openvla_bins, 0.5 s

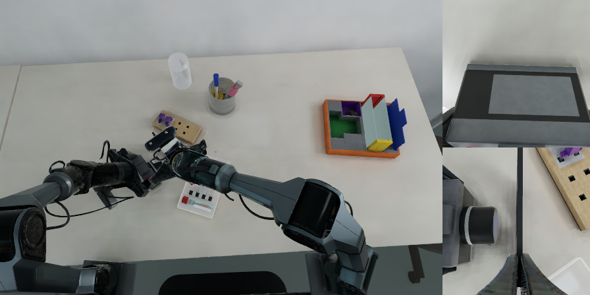R -131 35 817, -32 -3 95, 78 -57 25, 4. L -224 69 855, 43 2 90, -62 -71 31, 92. Camera 860, -1 -39 -92

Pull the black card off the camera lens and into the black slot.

129 127 129 128 128 128 0 128 128 128 128 128 128 133
